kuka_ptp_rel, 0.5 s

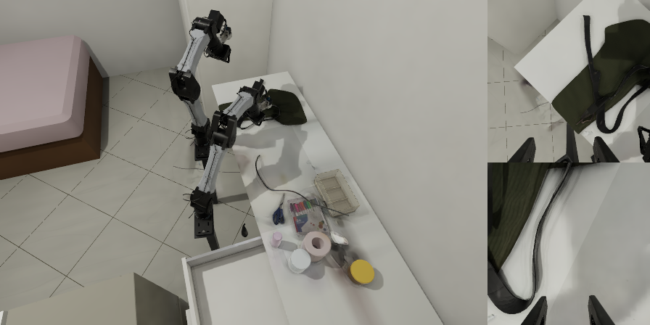R joints 58 139 130 -64 5 23, 293 254 81, 21 20 -96, 57 -82 -4, 39. L joints 62 80 104 -85 4 6, 146 452 327, 28 40 -87, 82 -58 0, 50. Camera 133 -652 1061, 6 56 -83, 99 -10 0

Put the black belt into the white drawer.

R: PTP_REL {A1 3.13, A2 0.49, A3 0.68, A4 -0.25, A5 1.58, A6 1.26}
R: GRIP(39.9)
L: GRIP(49.8)
